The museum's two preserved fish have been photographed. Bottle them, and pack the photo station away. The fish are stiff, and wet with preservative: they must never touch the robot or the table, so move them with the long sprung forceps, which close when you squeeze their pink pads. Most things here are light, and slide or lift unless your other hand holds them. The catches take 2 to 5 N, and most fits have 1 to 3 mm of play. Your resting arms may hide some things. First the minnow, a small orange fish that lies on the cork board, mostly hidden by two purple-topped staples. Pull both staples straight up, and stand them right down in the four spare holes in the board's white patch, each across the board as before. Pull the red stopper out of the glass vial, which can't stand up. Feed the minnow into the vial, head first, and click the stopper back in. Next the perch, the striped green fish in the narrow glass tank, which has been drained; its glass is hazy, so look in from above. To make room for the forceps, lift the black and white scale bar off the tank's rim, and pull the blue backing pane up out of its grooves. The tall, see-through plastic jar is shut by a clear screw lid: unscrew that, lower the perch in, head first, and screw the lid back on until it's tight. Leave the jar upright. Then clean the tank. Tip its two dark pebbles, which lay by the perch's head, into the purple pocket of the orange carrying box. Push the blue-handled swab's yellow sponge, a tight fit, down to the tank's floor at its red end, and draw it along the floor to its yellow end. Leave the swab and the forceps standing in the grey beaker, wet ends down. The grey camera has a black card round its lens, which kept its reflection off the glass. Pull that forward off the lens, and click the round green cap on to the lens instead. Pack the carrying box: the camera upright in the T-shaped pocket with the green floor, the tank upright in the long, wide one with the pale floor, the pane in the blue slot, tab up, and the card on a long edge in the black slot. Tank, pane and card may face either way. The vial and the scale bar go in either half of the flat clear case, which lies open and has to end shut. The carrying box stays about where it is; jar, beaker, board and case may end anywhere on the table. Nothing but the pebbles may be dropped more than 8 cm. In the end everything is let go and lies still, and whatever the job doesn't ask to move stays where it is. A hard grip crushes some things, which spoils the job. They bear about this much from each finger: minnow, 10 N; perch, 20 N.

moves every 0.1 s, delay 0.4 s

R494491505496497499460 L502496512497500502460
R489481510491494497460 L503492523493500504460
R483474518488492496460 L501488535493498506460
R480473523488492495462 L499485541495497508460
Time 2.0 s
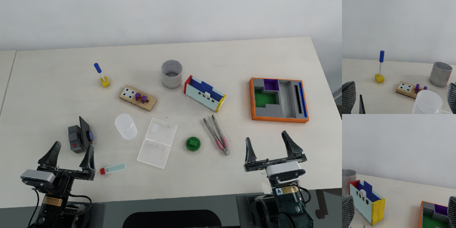C567 R567657300483501599598488517100 L429657292513505599598487487100

R479477525488492495475 L497487543496497509460
R477482528488491494491 L497491543496498509462
R474486530488491494500 L498496544496499509478
R473488532488491494500 L499499544496499508500
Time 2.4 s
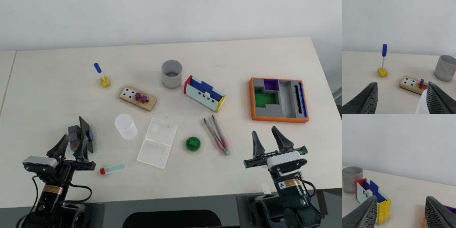C567 R563651304478511597596488524044 L429657300511516598599490490046

R481492523492493495500 L500497531499500505500
R479496523493493495500 L501500530499501504500
R475499525493492496500 L503504534498503504500
R469499530492491496500 L505506540497504505500
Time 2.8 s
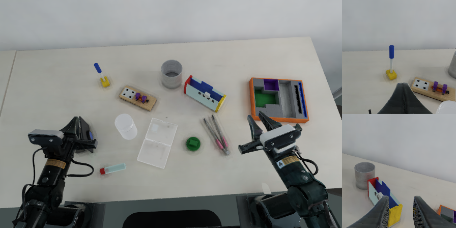C567 R555645313469525592593488535027 L428657313507526596600499493000

R477498522494493497500 L505502530499504504500
R476501521494493497500 L506506529499505503500
R472504523493492497500 L506509532499506502500
R466505528493490497500 L508513537498507503500
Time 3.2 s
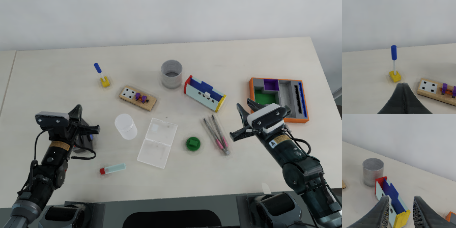C567 R547643321464535586589485543027 L427659324506532595600505492000

R475504520495493498500 L507507527499506502500
R474507519495493498500 L509510526499507501500
R471509520495492499500 L510514528499508501500
R465511524494491498500 L512519533498510501500
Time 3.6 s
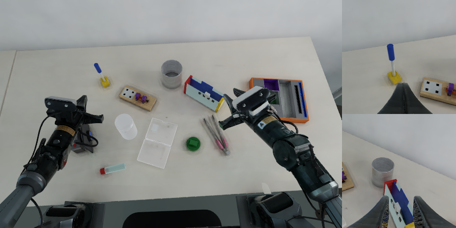C567 R539644329458542580584486552027 L428664334510537592599509486000

R474508517496493498500 L509513524499508501500
R473509516496493499500 L511515522499509500500
R470513517496492498500 L513519522498511499500
R464516520495491498500 L516524525497513499500
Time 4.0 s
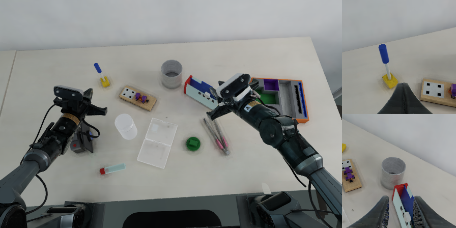C567 R529647336453548574579487559027 L430670344516541590597511478000

R473512514496493499500 L513516518498511499500
R474513513496493499500 L514516514498511499500
R470516514496493499500 L515518512498512498500
R464520517496492499500 L518522513497514498500
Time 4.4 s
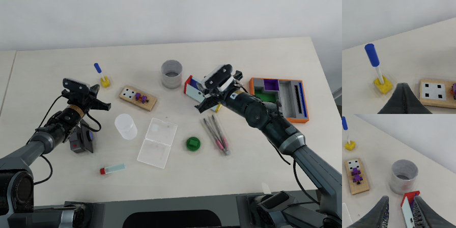C567 R520650341448553567574489566027 L432677351524545586594511468000

R473515511497494499500 L514516509498511498500
R474516510497493500500 L515515506498511497500
R471518511497493500500 L517516505498512497500
R465522513497491499500 L520520505497514497500
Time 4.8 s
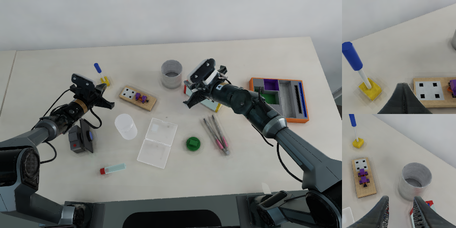C567 R511656346444556561569491572027 L436685356535548580589509456000

R474517508497494500500 L516514503498510497500
R474519507497494500500 L517514501498510497500
R471521507497493500500 L520516500498511497500
R466525509497492500500 L523519500497513497500
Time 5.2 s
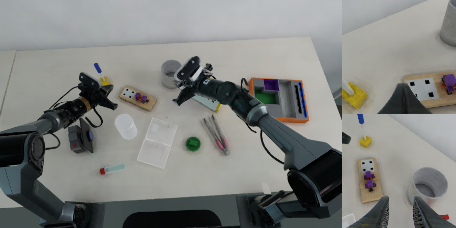C567 R502662350441559555564493577027 L440691359546550574583506444000

R474519505498494500500 L518514499498510497500
R475521504498494500500 L513506498499506498500
R472523504498493500500 L508500499500503498500
R468527506498492500500 L506497500
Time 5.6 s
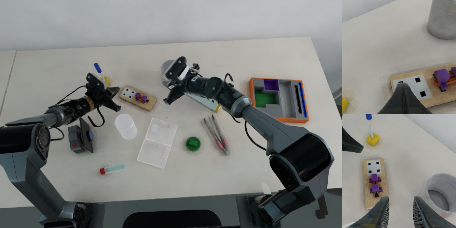C567 R493669353438561549559495581027 L445698360555551566576503435000

R475521502498494500500 L505497500
R476522501498494501500 L505498500
R474524502498494501500 L504498500
R472526502498494501500 L503499500
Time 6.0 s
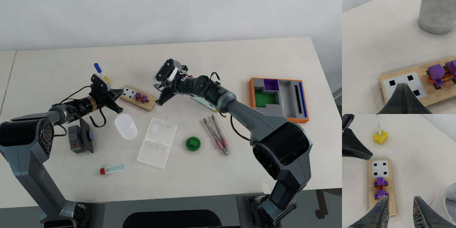C567 R485677355435563544554497584027 L447701360559552562572501431000

R476522500498495501500
R480519499498495501500
R483515500499496501500
R485513500499497501500
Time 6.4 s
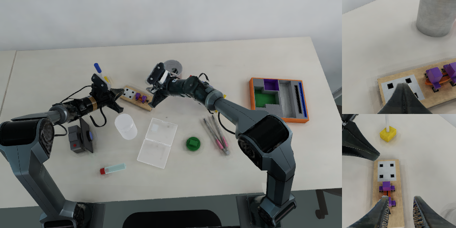C567 R477686356433563539549498587027 L448700360560551562572500430000

R486511499499497501500
R488509499
R490507499
R491506499
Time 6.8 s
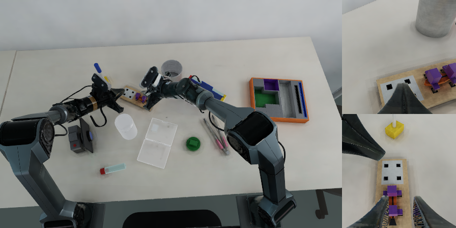C567 R472693357432564536546500589027 L449700360560551562572500430000

R491506499500498501500
R491506499
R492505499
R494502499
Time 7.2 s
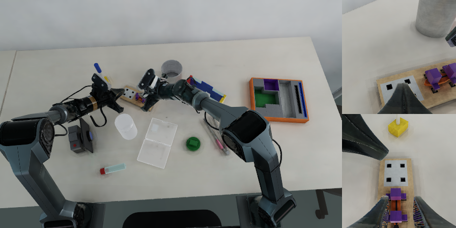C567 R469696357431564534545500589027 L449700360560551562572500430000

R495500500
R496499500
R497498500
R497499499
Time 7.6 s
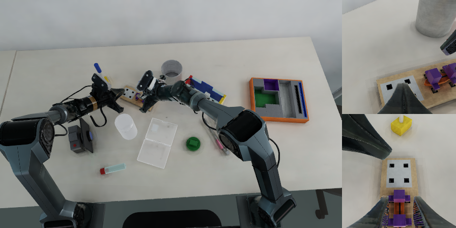C567 R467699357431564533544501590027 L449700360560551562572500430000

R497499499
R497499499
R498500499
hold
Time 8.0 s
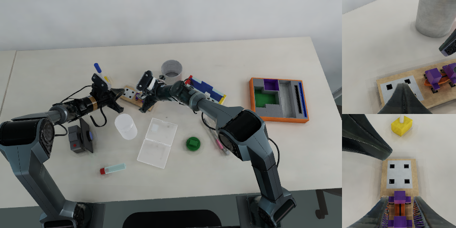C567 R467699357431564533544501590027 L449700360560551562572500430000

hold
hold
hold
L504507503
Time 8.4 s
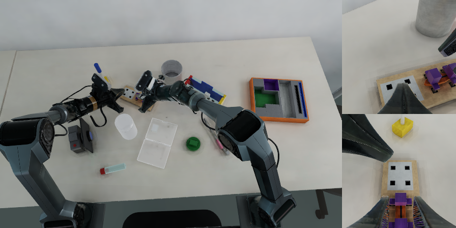C567 R466699357430564533543501590027 L449700360560551562572500430000

L508514507
R495507503500499499500 L510519509
R491514507 L508519510502499500500
R490516506 L505515509
R492514504 L503510507
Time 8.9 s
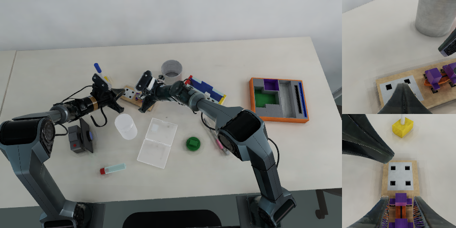C567 R466699357430564533543501590027 L450702360561551561571499430000

R494510503 L501507505
R495507503 L500507504500499501500
R497504502 L498513500498499502500
R499502501 L495519497495498504500
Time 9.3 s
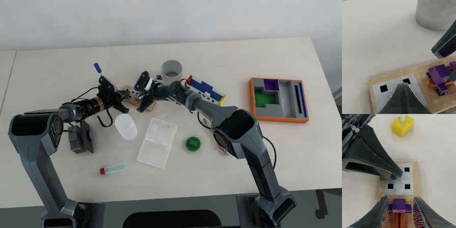C567 R463703358430564533542500591027 L452708362561551561571499430000

L494519496495498504500
L493524493494498505500
L491529491492498506500
L490532490491497506500
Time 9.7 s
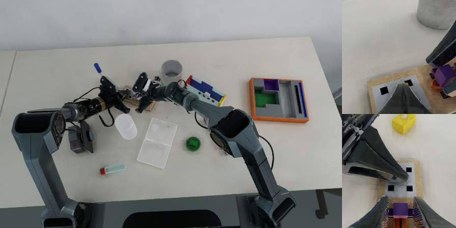C567 R462705359430564532542500591027 L453710363561551561571500430000

L490533490491497506500
R500500500500500500473 L490534489491497507500
R500500500500500500473 L489537488490497507500
R500500500500500500487 L489540487489497508500
R500500500500500500487 L488542486488497508500
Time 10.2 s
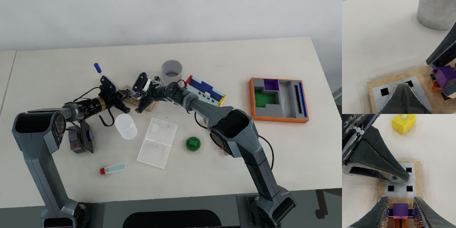C567 R462705359430564532542500591027 L453710363561550561571500430000

R500500500500500500487 L487545484487497509500
L487544484487496509500
L486544484488496509500
L486544484488497509500
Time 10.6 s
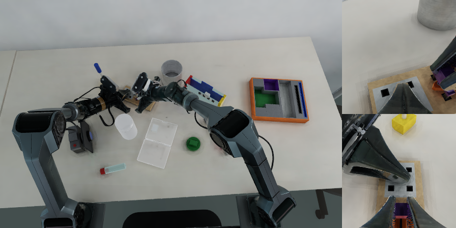C567 R462705359430564532542500591013 L453710364561550561571500429000

L487544483488497509500
L487544484487496509500
L487544483488497509500
L487544483488497509500
L487544484488497509500
L487544484488497509500
R500496500 L487544484488497509500
R500493499 L487544483488497509500
R500489499 L487544483487497509500
R500486500 L487544483487497509500
R500481500 L487544483488497509500
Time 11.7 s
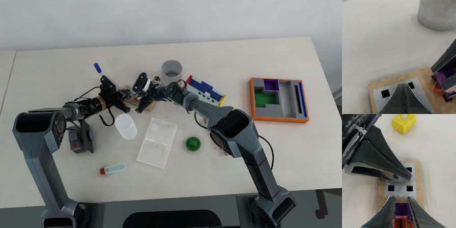C567 R462705359430564532542500591013 L453710364561550561571500430000

R500475500 L486544484488496509500
R500477500 L489532488491497507500
R499481499 L492519491494498504500
R500488500 L492506493497499502500
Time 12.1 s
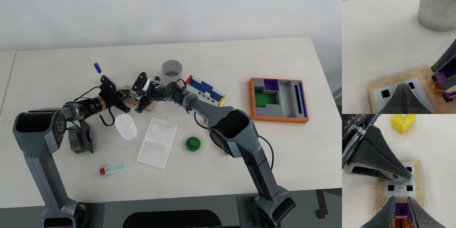C567 R462705359431565532543501590013 L453710364561550561571500430000

R500492500 L492493495499500500500
R500492501 L483487486
R500492501 L475481478
R500493501 L476482481
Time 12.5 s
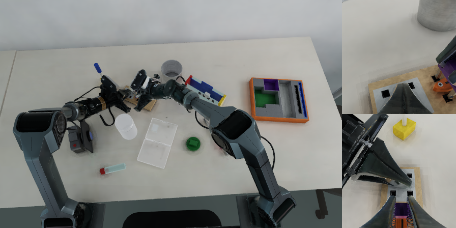C567 R462701358431565532542501591013 L453710364561550561571500430000

R494491503500499501490 L476480479
R488491505500499502490 L476479477
R487493506 L479480478
R484503507 L486486486
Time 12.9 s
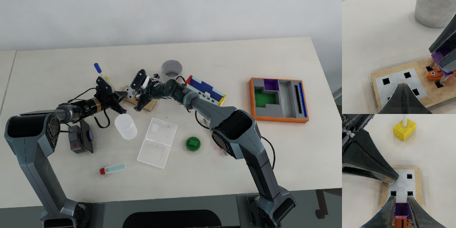C567 R461700359431565532542501591013 L449706360561552560571499429000

R482510507 L493493492
R481512505498499498490 L497497496
R487512502 L499498497
R490513502 L499498497
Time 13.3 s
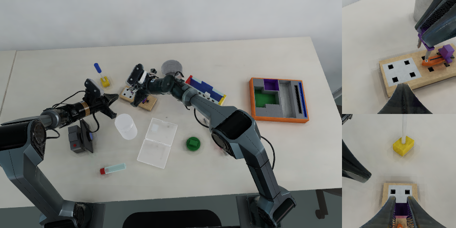C567 R458694361429562532541500591013 L442700354561551561571499429000

R491513503 L499498497
R491513504 L499499498
R492514503
R492514502499501498490
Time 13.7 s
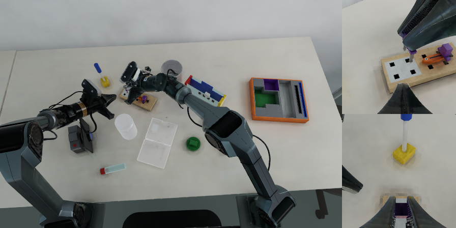C567 R453695363429563531541501591013 L441699353561551561571499429000

R493514502
R493513502
R495511501
R497510499
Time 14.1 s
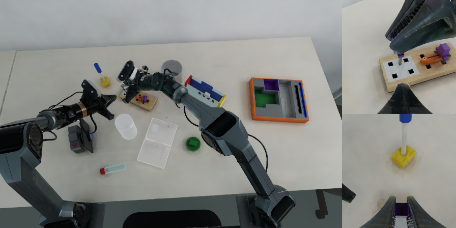C567 R450696365429563531541501591013 L442699352561551560571499429000

R499509498
R499509498
R499509498
R499509498
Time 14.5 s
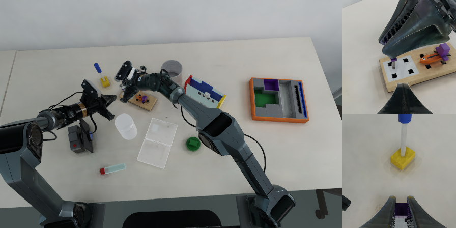C567 R448697366430564532542500591013 L442699352561551560571499429000

R499508499
R499506499
R500504500
hold
hold
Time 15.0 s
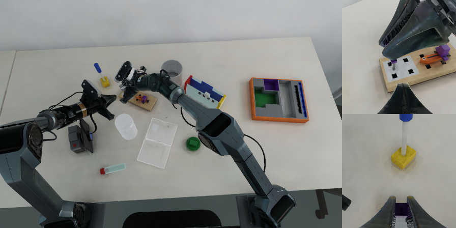C567 R448698365430564531541500591013 L442699352561551560571499429000

hold
R503502502500501502490
R505504502500502503490
R505505501500502503490
R502501502
R502498502
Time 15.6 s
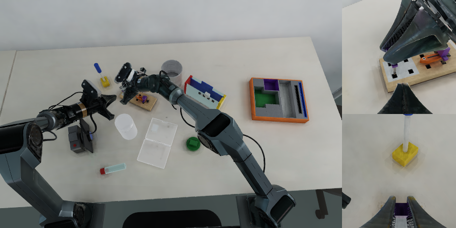C567 R448700365430565531541501591013 L442699352561551560571499429000

R501497503
R500498501
R498498499
R501498502
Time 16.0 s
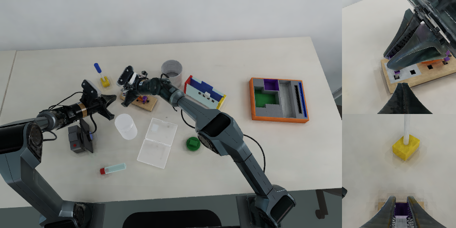C567 R449704364430564531543502590013 L442699352561551560571499429000

R505498506
R501498503
R496498499
R499498502
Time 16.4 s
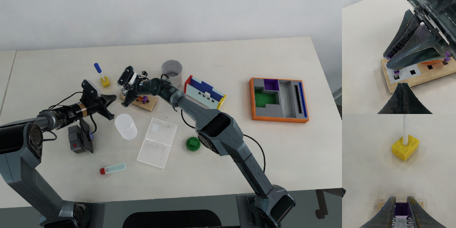C567 R449704365430563532543502590013 L442699352561551560571499429000

R502498506
R503498506
R501500502
R499503500
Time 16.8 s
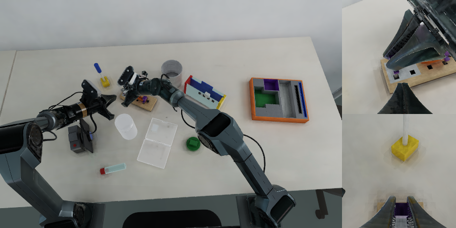C567 R449704365429563532543502590013 L442699352561551560571499429000

R499503499
R499504500
R500505501
R500503501
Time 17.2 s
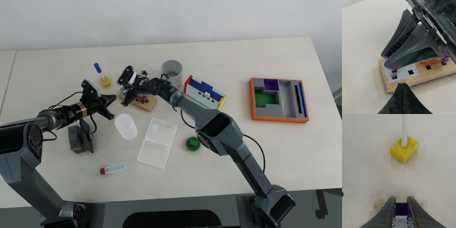C567 R448704365429563532543502590013 L442699352561551560571499429000

R500502501
R500502501
R500502501
hold
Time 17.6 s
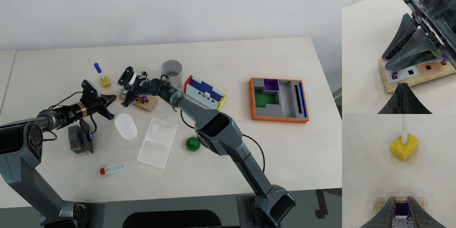C567 R448705365429563532543502590013 L442699352561551560571499429000

hold
hold
hold
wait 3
R501501500500499500515
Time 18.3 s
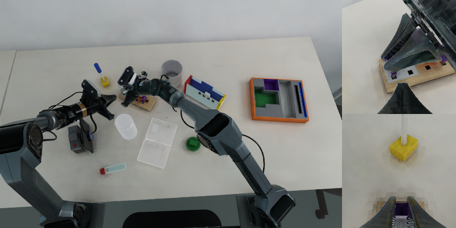C567 R448705365429563533543502590013 L442699352561551560571499429000

R501501500500499500515
R500501499500499500512
R500498499
R500497500
R500497500
R500498500
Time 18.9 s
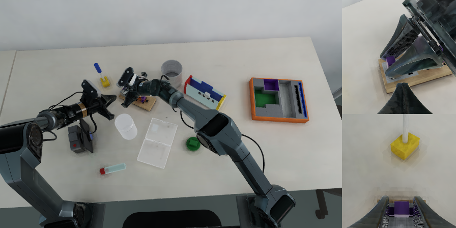C567 R448706365429563532542502591027 L442699352561551560571499429000

R500498500
R500498500
R500498500
R500498500
R500498500
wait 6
R505490499
R510481498
R519474493
R526471489500500500500
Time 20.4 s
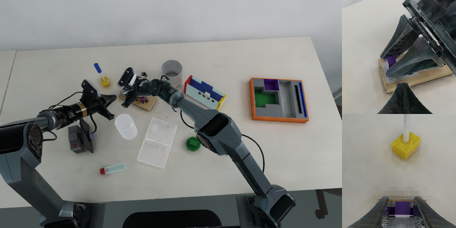C567 R448706365429563531542502591027 L442699352561551560571499429000

R522480491
R525490489 L502499505501500501500
R531499485500500499500 L505497510502501502500
R536503482 L507497514503501503500
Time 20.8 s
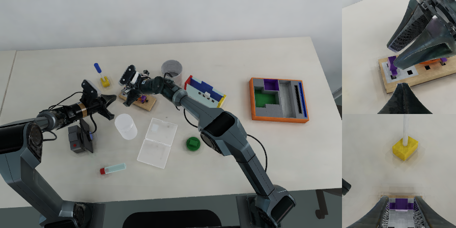C567 R452700363429563531542503591027 L442699352561551560571499429000

R536506485 L515498518503502502500
R532508488502502498500 L519502518503502501500
R527510491502503498500 L520504516502502500500
R521509493501503498500 L516505513
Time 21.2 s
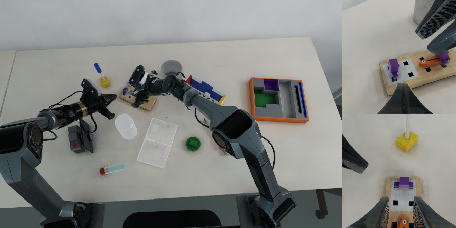C567 R461696358428563529540504591027 L442698353561551561571500429000

R513506497 L513507509
R507503500 L511509506499500501500
R503502501 L510511505
R502502500 L509510504498499502500
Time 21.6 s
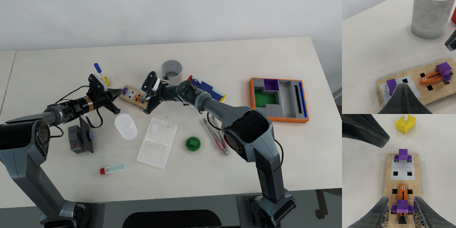C567 R471697354429564530541502591027 L448697358563548561569502427000

R502503500 L508509504498499502500
R502503500 L507509504
R501502500 L506509504
L506509504498498502500
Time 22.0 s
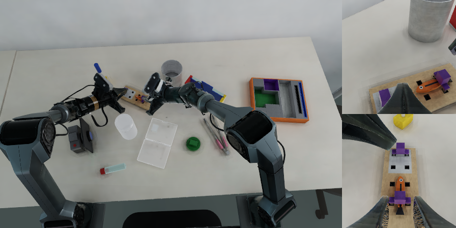C567 R473698354430564532542502591027 L452699359564548560568501427000

L504507504
L502505503
L500504503
L499504503
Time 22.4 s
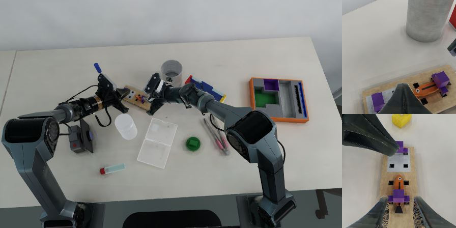C567 R473698354430564532543501590027 L455701360564549560569500427000

L499504503
L499504503
L500503502
L500502501
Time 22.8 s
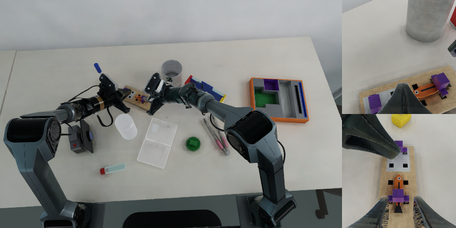C567 R474698354431564533543501590027 L455701360563550560569500428000

hold
hold
hold
hold
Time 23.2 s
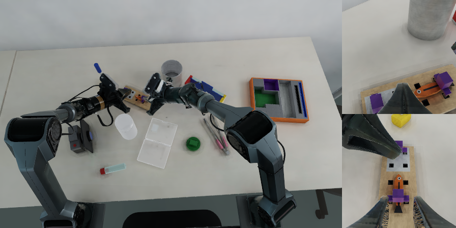C567 R474698354431564533543501590027 L455702361562551560569500428000

R494506501500499499500
R487511502499499497500
R485513504 L501508502501501499500
R486516503 L502516503
R490515503 L503517503
R492512503 L504512502
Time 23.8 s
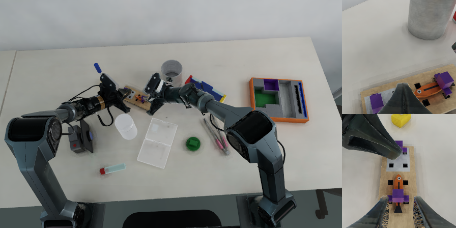C567 R473698354431564533543501590027 L455702361562551560570500428000

R493510504 L505507502
R493509504 L505505502
R494507502 L502510498499501501500
R496506501 L498517494496501503500
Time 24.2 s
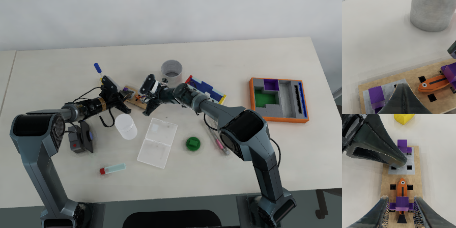C567 R470702355432566531542501591027 L455708361561552560570500428000

R496504501 L498516493496501503500
R497503501 L496522491494500504500
R497503501 L495527489493500505500
R497503501 L494530488492500506500
